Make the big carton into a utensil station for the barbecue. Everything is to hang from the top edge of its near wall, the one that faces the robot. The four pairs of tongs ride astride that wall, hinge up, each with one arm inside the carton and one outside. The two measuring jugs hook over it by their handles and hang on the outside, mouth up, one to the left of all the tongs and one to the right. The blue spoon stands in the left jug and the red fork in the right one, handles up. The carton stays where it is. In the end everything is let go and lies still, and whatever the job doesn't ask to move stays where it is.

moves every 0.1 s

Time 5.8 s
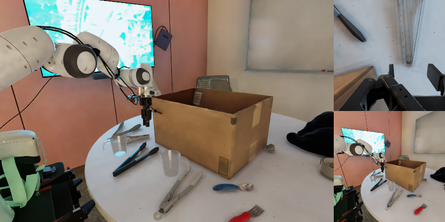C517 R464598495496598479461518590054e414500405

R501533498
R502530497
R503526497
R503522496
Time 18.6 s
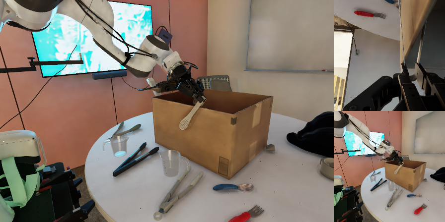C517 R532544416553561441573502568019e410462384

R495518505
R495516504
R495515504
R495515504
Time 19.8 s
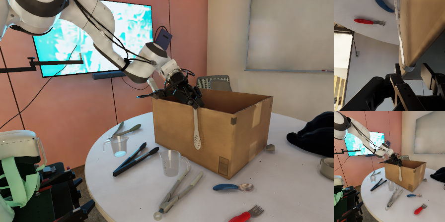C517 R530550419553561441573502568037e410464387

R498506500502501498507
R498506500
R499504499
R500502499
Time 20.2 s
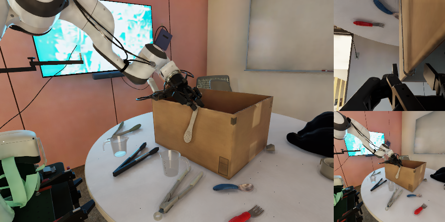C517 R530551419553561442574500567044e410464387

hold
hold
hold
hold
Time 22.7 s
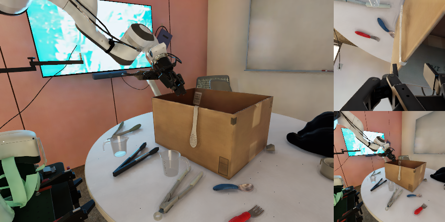C517 R512540432548576457556510582044e402453378

R454508508502486514500
R452508509502486514500
R451509509502486513500
R451509508502486513500
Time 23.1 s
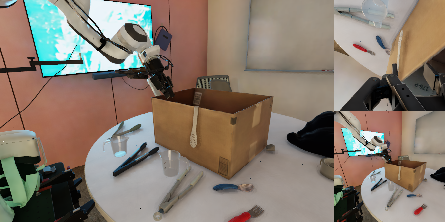C517 R500543438543583465544515589044e399449374

R450511508501485513500
R449512508501485513500
R449513509501485513500
R449515509501485512500
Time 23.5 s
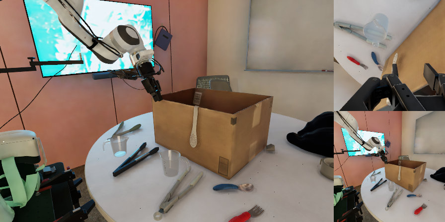C517 R489548442537588470531518593044e396447372

R450515509501485512500
R450516508501485512500
R463510503500489509500
R464510503500489508500
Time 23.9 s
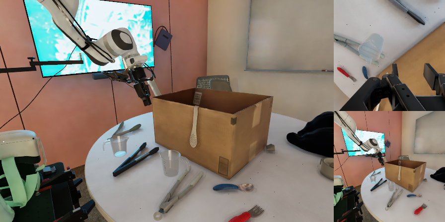C517 R476554447530592476517520597044e394446371

R462512504500488509500
R457515506500486511500
R465511503500489508500
R465512503500488508500
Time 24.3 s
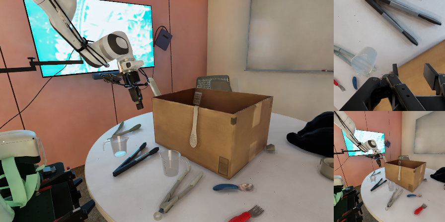C517 R465559451523595479503521598044e393446371

R463514504500487509500
R458517506500486510500
R467512503500489508500
R467515504500489508500
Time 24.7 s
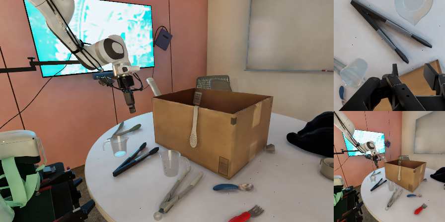C517 R455564454517597481491520597044e393446372

R466518505500487509500
R462522506499486510500
R460527507499485511500
R460530507499484512500
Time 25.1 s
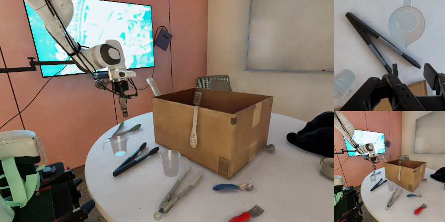C517 R446569456511598483478519596044e392447373

R465528506499485511500
R470528504499485510500
R475525503500486510500
R479522501500487509500
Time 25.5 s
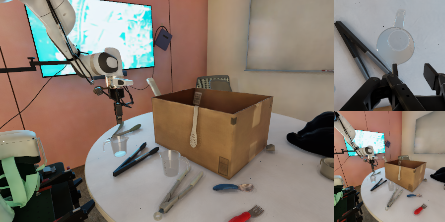C517 R436578459502599483463517591044e393449377

R484518500500489508500
R489512499500492505500
R491510498500493505500
R493509498500493505500
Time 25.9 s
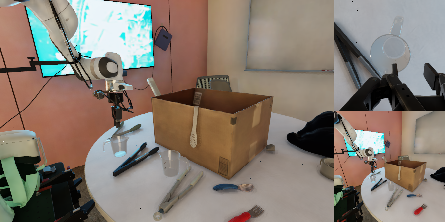C517 R432583459497598483454514588044e394451379

R493509498500493505500
R494509498500494505500
R494510499500494505500
R495509499500494505500
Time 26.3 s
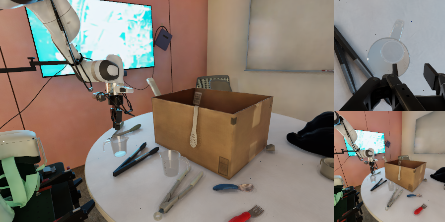C517 R431586459494598482450512585044e395452380

R495508500501495504500
R497504501501496503500
R497502501500497502500
R497500500
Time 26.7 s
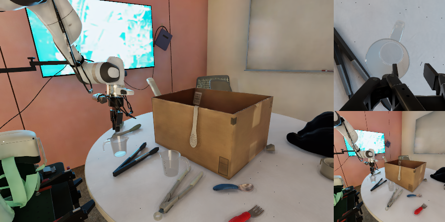C517 R430588459493598483447511584044e396453381

R497499501
R498499501
R498499500
hold
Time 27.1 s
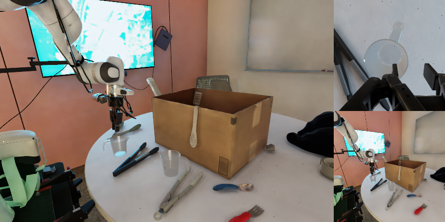C517 R430588459492598483446510583044e396453381

hold
hold
hold
hold
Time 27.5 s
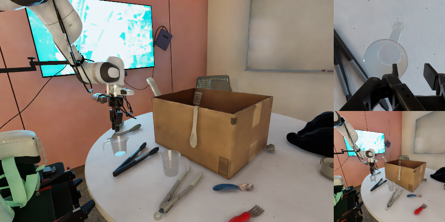C517 R430588459492598483445510583044e397453381

hold
hold
hold
hold
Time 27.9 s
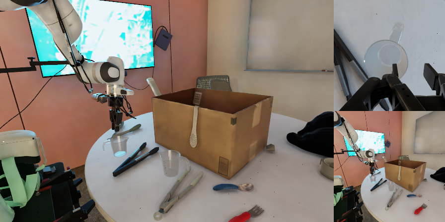C517 R429588459491598482445510583044e397453381

R500510498
R500518497
R499523497
R500524498
R501522499
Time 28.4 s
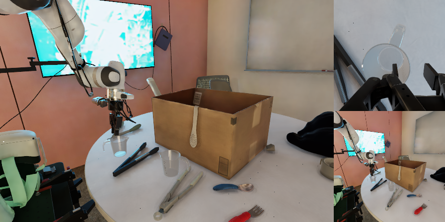C517 R429594458490598481445511583044e398455383

R501518499
R502514499
R502512499
R502511499
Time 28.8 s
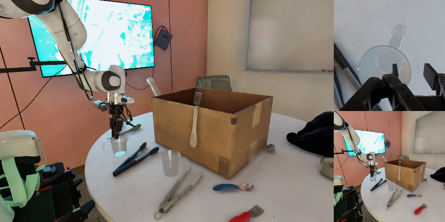C517 R428598458490598481445511583044e399457385

R502511498
R502510498
R502507498
R502504498
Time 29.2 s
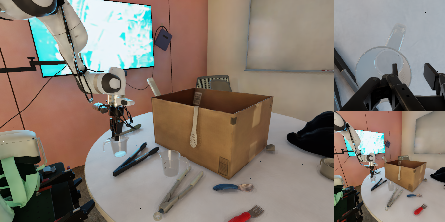C517 R428600457490598481445511583044e400458386

R503502498
R503501499
R502501498
R501501497
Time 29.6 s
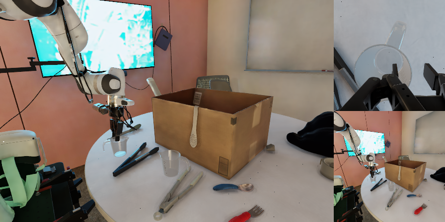C517 R429601458491598482445510583044e400458386

R500499497
R500498498
R500497499
R499497499
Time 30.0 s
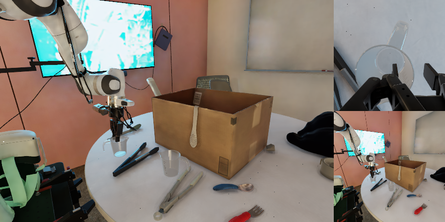C517 R429601457491598482445510583044e400458386

R499497499
R499498499
hold
hold
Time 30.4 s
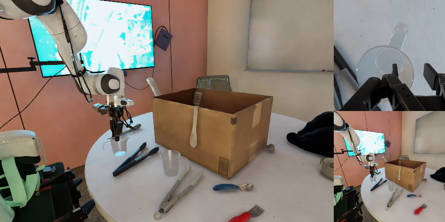C517 R429600457492598482445510583044e399457385

hold
hold
R500500500500501500460
R500500501500501500460
